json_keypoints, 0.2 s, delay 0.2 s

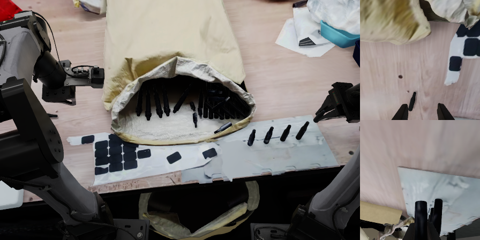R 311 -331 75, 10 45 -89, -96 -20 -21, 14. L 321 343 149, 18 0 -98, -97 -18 -18, 35. Camera -119 -2 717, 54 8 -84, 4 -100 -6
{"right": {"points": [298.6, -384.4, 181.3, 326.8, -327.4, 78.2, 294.2, -334.3, 71.1]}, "left": {"points": [299.3, 343.3, 267.2, 294.5, 338.1, 144.2, 348.1, 348.0, 154.3]}}

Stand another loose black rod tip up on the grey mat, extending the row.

{"right": {"points": [289.5, -397.3, 171.1, 298.1, -332.0, 70.3, 278.1, -332.2, 70.5]}, "left": {"points": [333.8, 428.5, 225.9, 311.8, 466.0, 110.6, 367.1, 471.6, 115.4]}}
